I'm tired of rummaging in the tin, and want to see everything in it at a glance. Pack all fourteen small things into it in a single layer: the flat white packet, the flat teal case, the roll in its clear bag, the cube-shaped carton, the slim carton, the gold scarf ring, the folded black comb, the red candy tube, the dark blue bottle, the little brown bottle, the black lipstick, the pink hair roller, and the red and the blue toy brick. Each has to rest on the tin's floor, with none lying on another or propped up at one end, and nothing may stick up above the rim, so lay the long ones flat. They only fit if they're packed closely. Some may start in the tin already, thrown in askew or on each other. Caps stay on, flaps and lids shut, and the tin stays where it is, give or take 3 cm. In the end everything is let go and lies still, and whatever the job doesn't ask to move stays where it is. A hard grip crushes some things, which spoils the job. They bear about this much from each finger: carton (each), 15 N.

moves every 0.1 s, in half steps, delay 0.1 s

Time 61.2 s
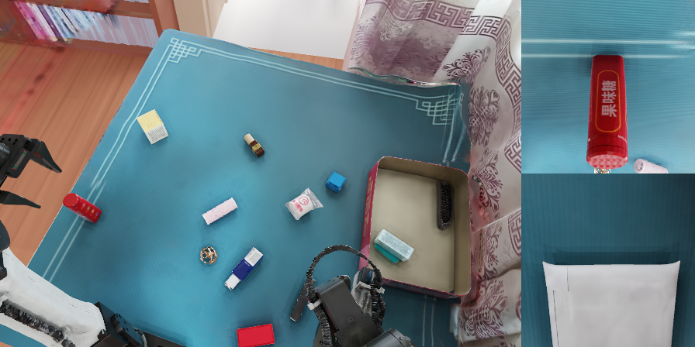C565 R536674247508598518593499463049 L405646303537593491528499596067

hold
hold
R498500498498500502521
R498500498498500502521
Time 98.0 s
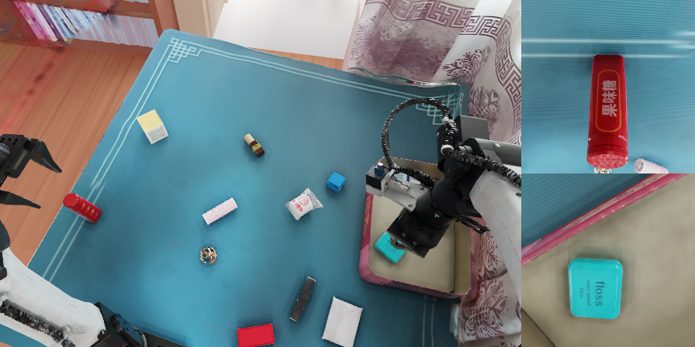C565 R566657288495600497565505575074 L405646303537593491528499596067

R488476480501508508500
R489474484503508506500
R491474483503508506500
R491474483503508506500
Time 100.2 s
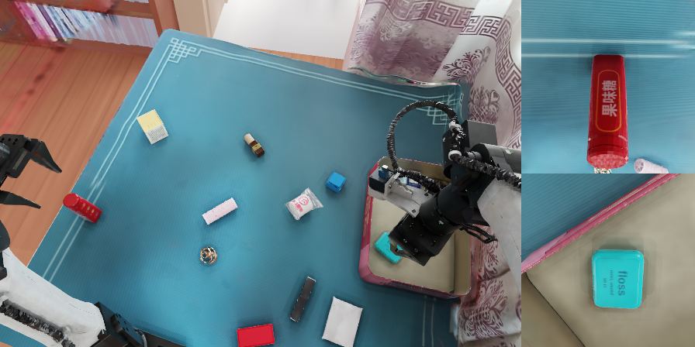C565 R565654285492600497568508572074 L405646303537593491528499596067

hold
hold
R497500505502500498486
R493500505500498498486
R493500505500498498493
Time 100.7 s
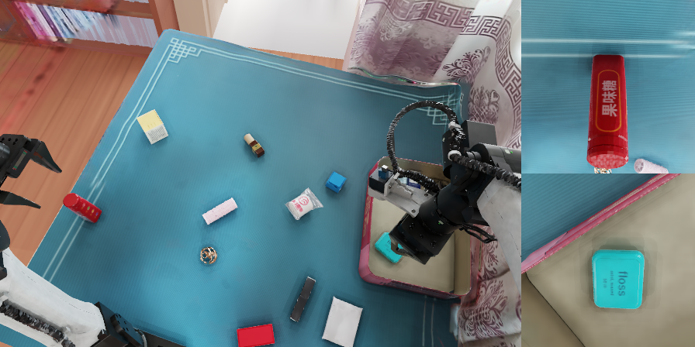C565 R565654285492600497568508572064 L405646303537593491528499596067

R497500505
R497496505
R497494505
R497494505
R497494505
R500514512506500497500
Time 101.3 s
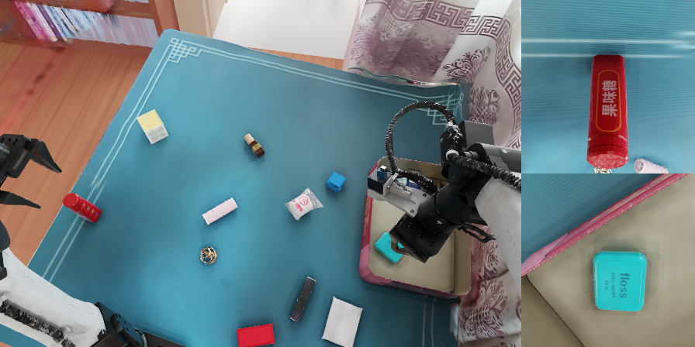C565 R564655285491600496568509573061 L405646303537593491528499596067

R504532522509502496500
R506554521509502496500
R505572515507502497500
R505562513506502497500
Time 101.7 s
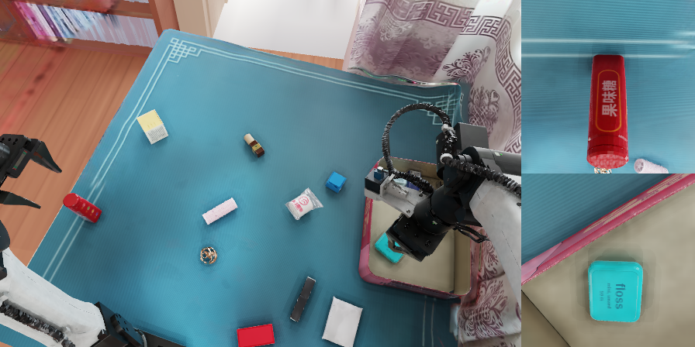C565 R564660286492600497568508573061 L405646303537593491528499596067

R504552509504502497500
R503542507
R502542500502500498500
R502534500
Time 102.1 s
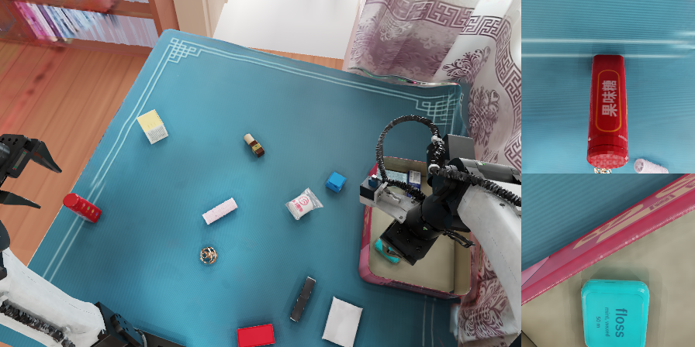C565 R564665285492600496568508573061 L405646303537593491528499596067

R503524506
R503516506
R503514504
R503514504
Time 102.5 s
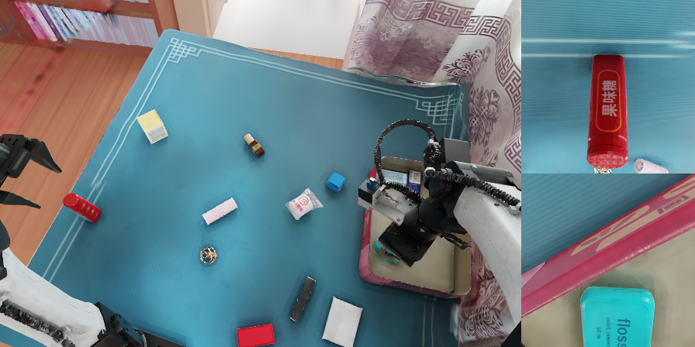C565 R564667285491600496568509573061 L405646303537593491528499596067

R502510502
R503506504
R503510506
R503514506
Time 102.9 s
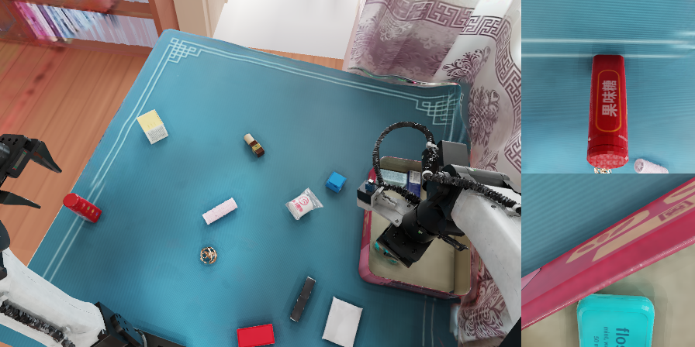C565 R564668286492600497568508573061 L405646303537593491528499596067

R503518506502502500500
R500514502
R500514500
R502514498500500500500
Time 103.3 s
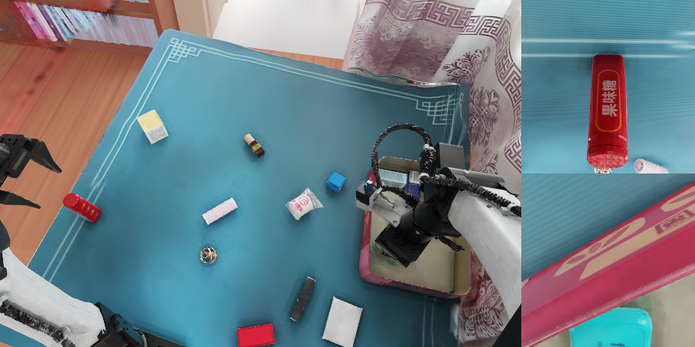C565 R564671286492600498568507573061 L405646303537593491528499596067

R501516496
R501512496498500498500
R502508498
hold
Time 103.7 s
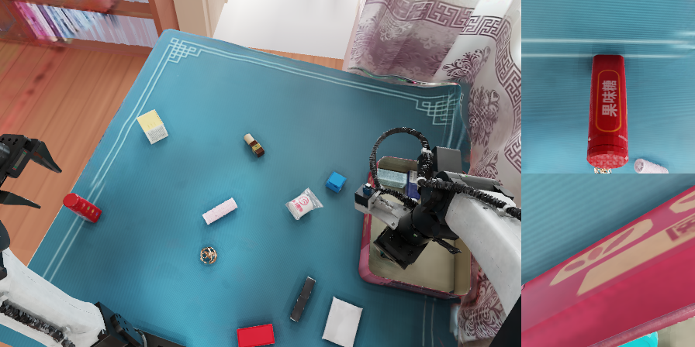C565 R564673286492600498568507573061 L405646303537593491528499596067

hold
hold
hold
hold
R499500496498500500474
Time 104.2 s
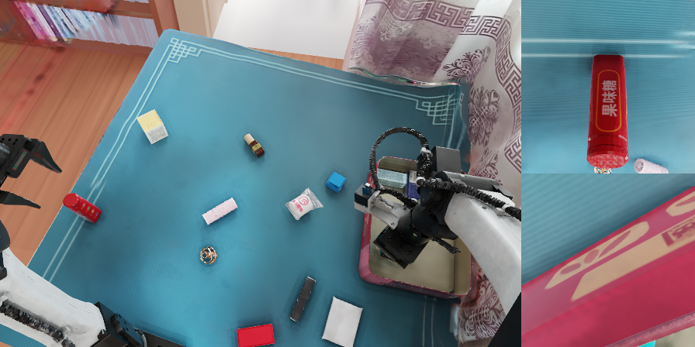C565 R564673286493600498568507573061 L405646303537593491528499596067

R500500498498500500474
R500500498498500500487
R500498498498500500495
R500500498498500500495
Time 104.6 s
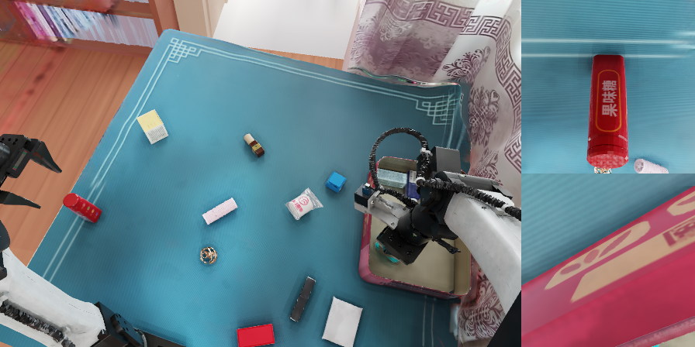C565 R564673286493600498568507573041 L405646303537593491528499596067

R500498498498500500495
R500498498498500500505
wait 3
R500480500500500500500
R501460504
R500432502
R500408502502502500500
R502388498506514497500
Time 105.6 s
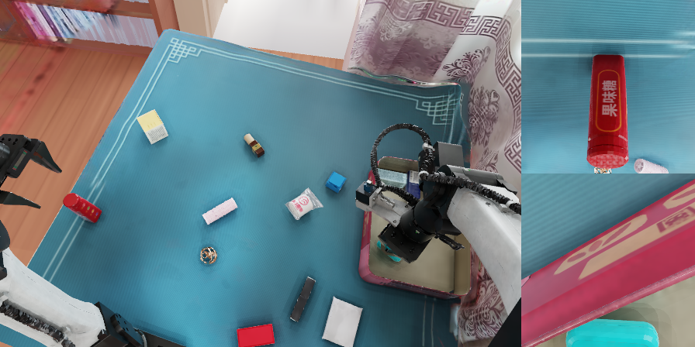C565 R564669286492600495568509572041 L405646303537593491528499596067

R503372493507526497500
R505380493511538494500
R507400493513546493500
R504432477505550495500
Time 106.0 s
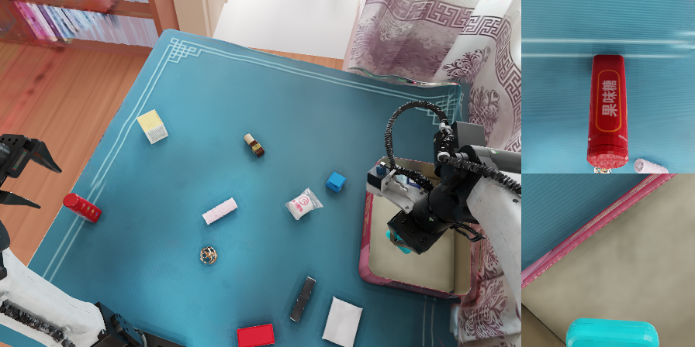C565 R564656287493600498577506564041 L405646303537593491528499596067

R504450467499552496500
R505460471501552496500
R506466477505554493500
R508472480509554492500
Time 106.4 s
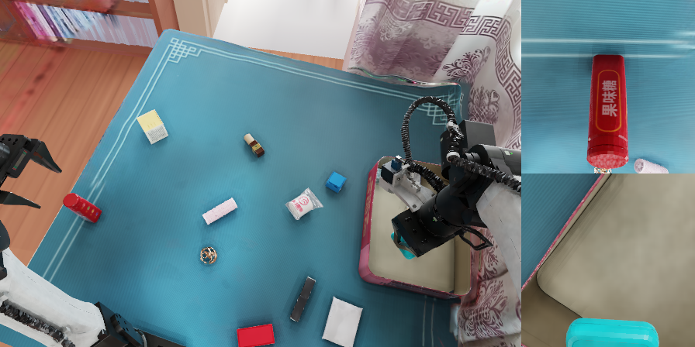C565 R564652283495600497590506544041 L405646303537593491528499596067

R508480478509554492500
R509484482511554494500
R510486488513554493500
R511488494517554493500
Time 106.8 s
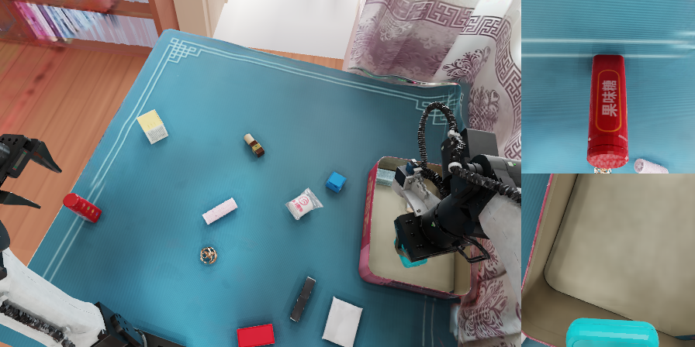C565 R564652279496600495598505520041 L405646303537593491528499596067

R513490502519556492500
R513494506521552492500
R514496512521548492500
R515492513521534492500
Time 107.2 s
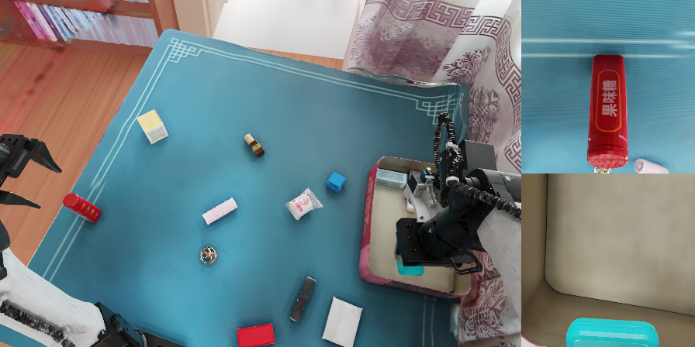C565 R564653276497600495600502495041 L405646303537593491528499596067

R513492516519524492500
R513492514519518492500
R512494510517516495500
R510496508517514495500
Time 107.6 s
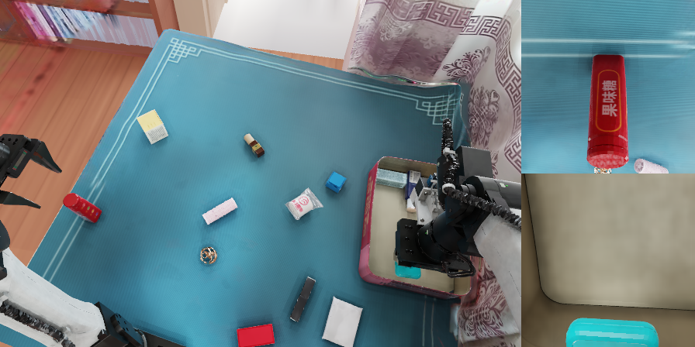C565 R564656275498600496599501484041 L405646303537593491528499596067

R510492512517510495500
R511486516519506494500
R512482518519504494500
R511480516519504494500
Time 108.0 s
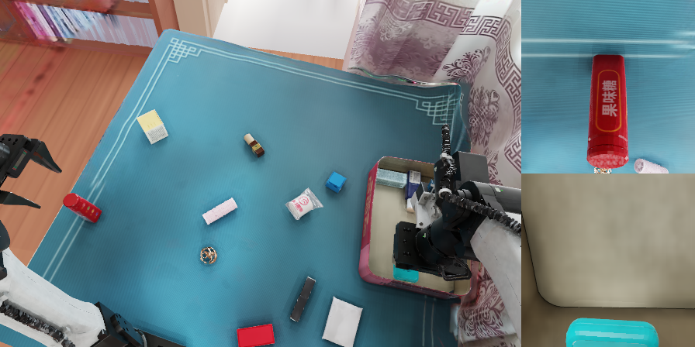C565 R564657274498600496598501480041 L405646303537593491528499596067

R509482517517502495500
R511482514517502495500
R509484515515502495500
R506490511509502496500
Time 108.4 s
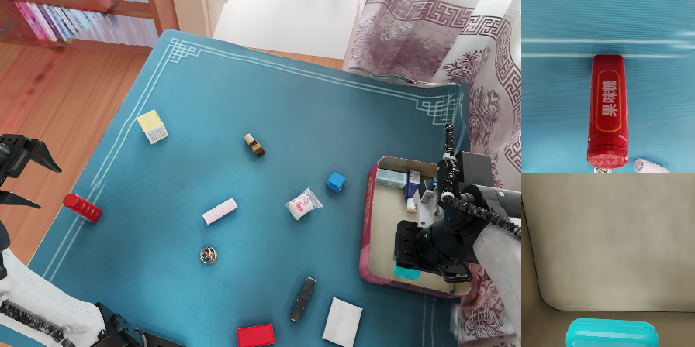C565 R565656275500600500598501480041 L405646303537593491528499596067

R505496505
R504502501
R502502500
hold
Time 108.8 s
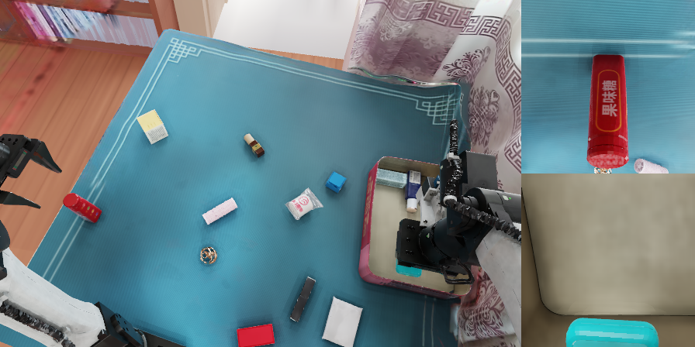C565 R565655276501600503598500479041 L405646303537593491528499596067

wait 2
R503518507502500500500
R507538517506500497500
R507556513506500499500
R504564509
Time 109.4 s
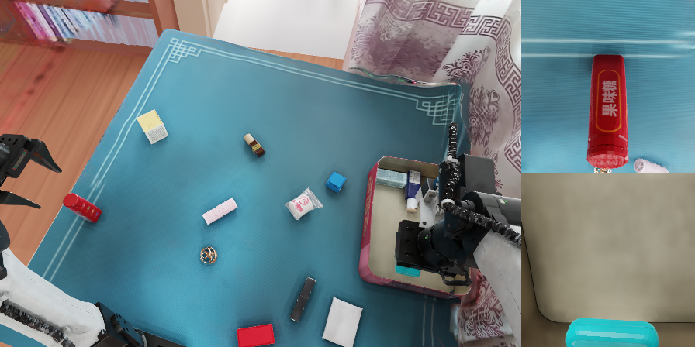C565 R566657276501600504598500479041 L405646303537593491528499596067

R502550510
R499544504498498500500
R498540500
R496542491494498501500
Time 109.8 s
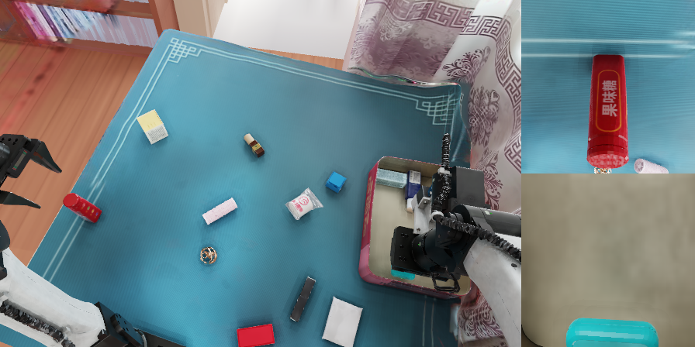C565 R566664276502600506598500478041 L405646303537593490528499596067

R496538489492498501500
R497528496494498501500
R498520500
R498516500
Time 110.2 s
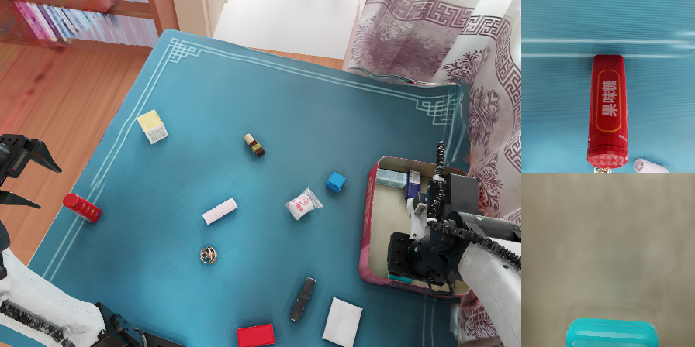C565 R566667275502600505598499478041 L405646303537593490528499596067

R498516498494498501500
R497516496494498501500
R497516496494498501500
R498518500
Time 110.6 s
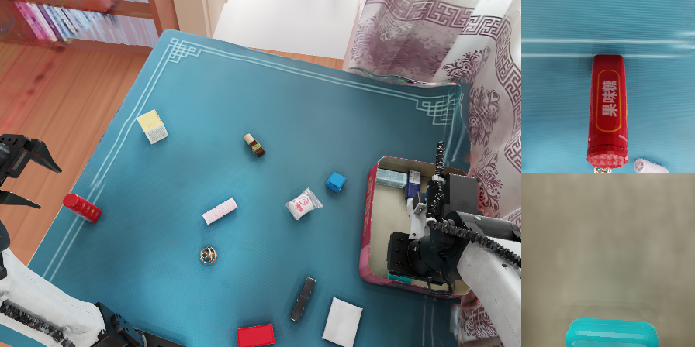C565 R566668275502600505598499478041 L405646303537593490528499596067

R499520504
R499518506502498500500
R498516502500498500500
R498516498
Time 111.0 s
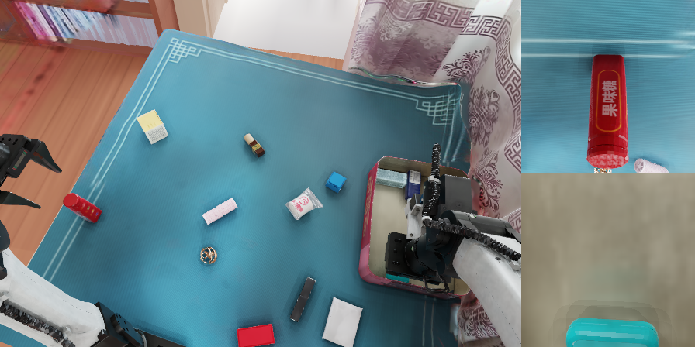C565 R566671275501600503598499478041 L405646303537593490528499596067

R498516498
R497512496
R498506498
hold
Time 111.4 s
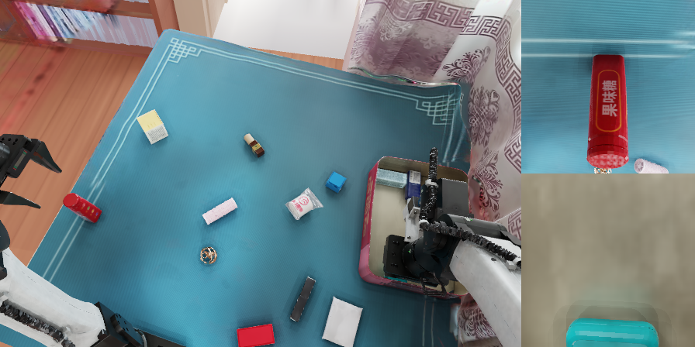C565 R566673275501600503598499478041 L405646303537593490528499596067

hold
hold
hold
R498502500498498500514
R500502500498498500508
